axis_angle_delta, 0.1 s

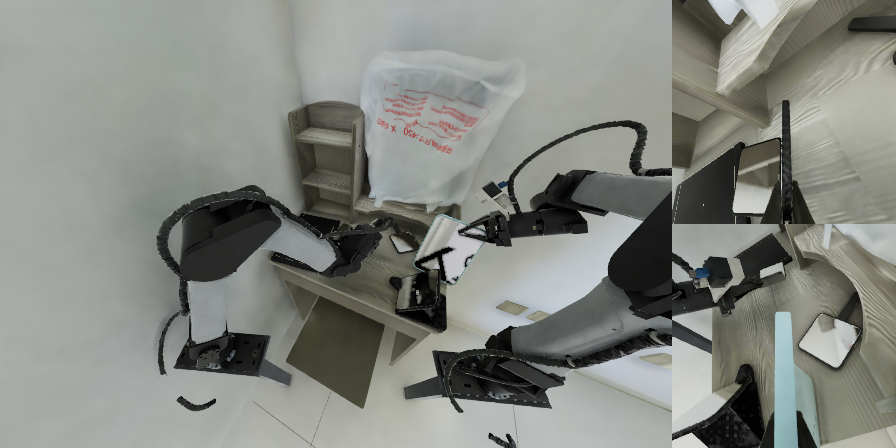R 290 -298 177, 28 79 -55, 78 -52 -35, 10. L 354 -19 67, 88 -12 -45, -40 -70 -59, 5. Camera -75 4 564, 69 8 -72, 8 -100 -3

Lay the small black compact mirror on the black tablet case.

right position: 0.0 0.0 0.0; rotation: -0.02 0.94 -0.35 0.1; gripper: 0.0
left position: 1.4 3.7 1.1; rotation: -0.60 -0.36 0.71 3.4; gripper: 0.0
